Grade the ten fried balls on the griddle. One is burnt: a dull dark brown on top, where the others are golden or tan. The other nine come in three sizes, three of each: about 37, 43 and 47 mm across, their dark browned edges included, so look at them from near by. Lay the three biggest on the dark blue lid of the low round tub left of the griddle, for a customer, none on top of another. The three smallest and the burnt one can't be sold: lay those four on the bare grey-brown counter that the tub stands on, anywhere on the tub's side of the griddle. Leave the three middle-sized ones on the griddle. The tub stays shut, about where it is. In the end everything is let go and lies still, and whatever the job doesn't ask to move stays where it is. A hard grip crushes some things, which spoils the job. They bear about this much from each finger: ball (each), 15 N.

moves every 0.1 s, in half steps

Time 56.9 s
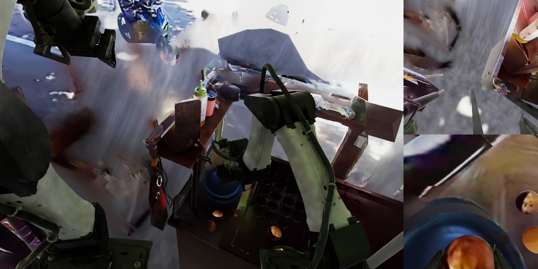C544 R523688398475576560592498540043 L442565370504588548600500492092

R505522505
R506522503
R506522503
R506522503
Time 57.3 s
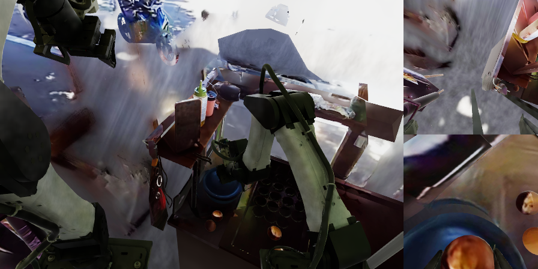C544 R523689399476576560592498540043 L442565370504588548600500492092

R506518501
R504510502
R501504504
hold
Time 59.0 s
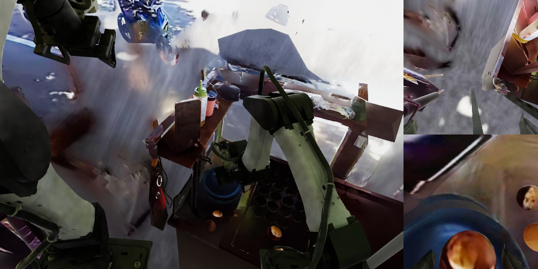C544 R524690397478578559592497539060 L442565370504588548600500492092

R543420477
R554424473506498503500
R564450438504492502500
R570468410502486502500
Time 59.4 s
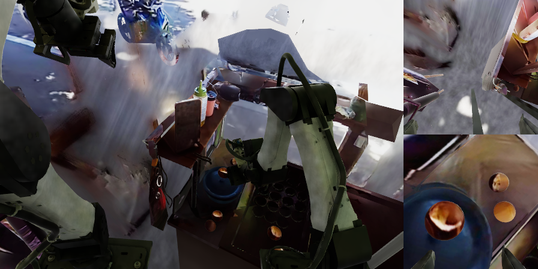C544 R536682390480577560593496536060 L442565370504588548600500492092

R575488387498478500500
R572496380496472499500
R566502377496468499500
R563510373494464499500
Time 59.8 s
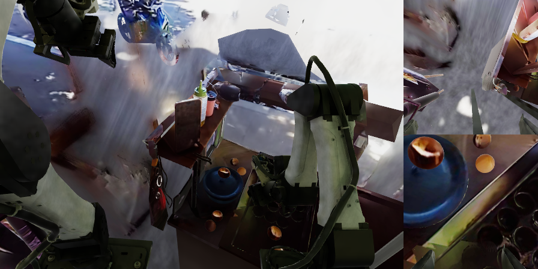C544 R552682372478579557591496540060 L442565370504588548600500492092

R555524368492464501500
R546528373494462501500
R529532395498464504500
R517532417502466502500
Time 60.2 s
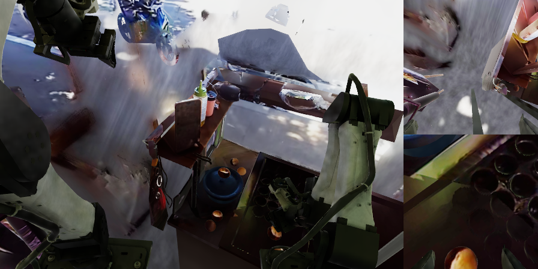C544 R565690354475583550588498547060 L442565370504588548600500492092

R499528447506470503500
R490524470508476503500
R487510492509480505500
R486498496507486505500
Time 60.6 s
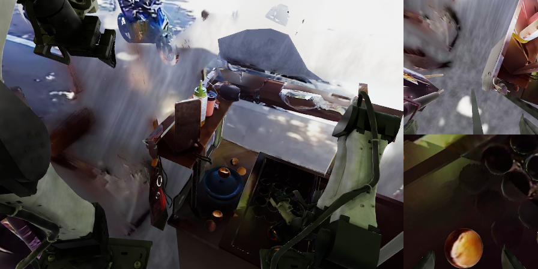C544 R566695348472583548584497554060 L442565370504588548600500492092

R486490500505490507500
R484490496503492506500
R484490496503494506500
R484490496503494506500
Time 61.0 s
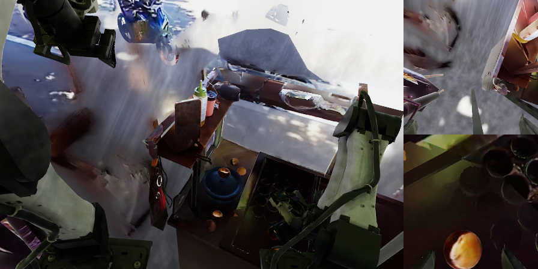C544 R566695349471582549583496556060 L442565370504588548600500492092

R486492496501496506500
R491494495
R493494495
R497496496
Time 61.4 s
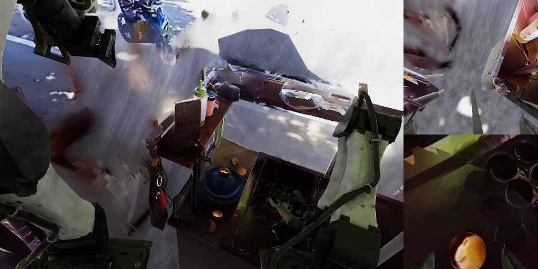C544 R564694348468581549582498557060 L442565370504588548600500492092

R498498498
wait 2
R502516500
R504532499
R504550499
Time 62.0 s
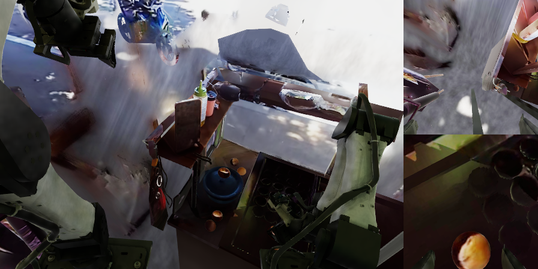C544 R564696347467582548582499557060 L442565370504588548600500492092

R506560503
R505550507
R505540507
R505526507
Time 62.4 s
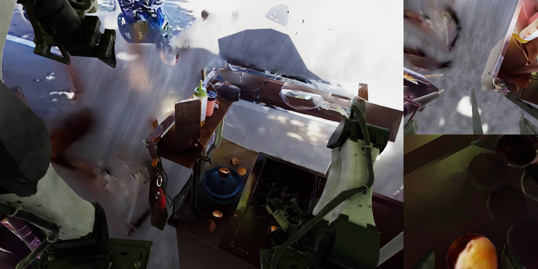C544 R564703347467582547582499558060 L442565370504588548600500492092

R505520507
R505514505502500498481
R505512505502500498481
R505510505502500498490
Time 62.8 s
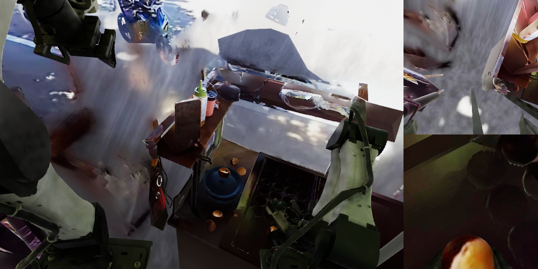C544 R564704347467582548582499558042 L442565370504588548600500492092

R503510504
R503508504
R503508504
R503498504
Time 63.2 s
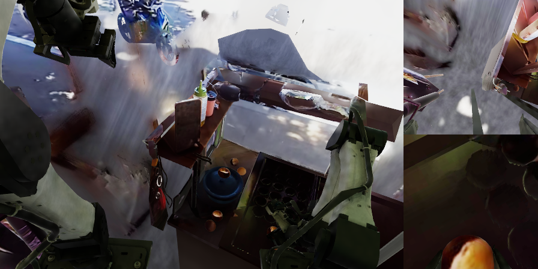C544 R564705348468582548582499558041 L442565370504588548600500492092

R503486506
R503462508
R503440510
R505428511
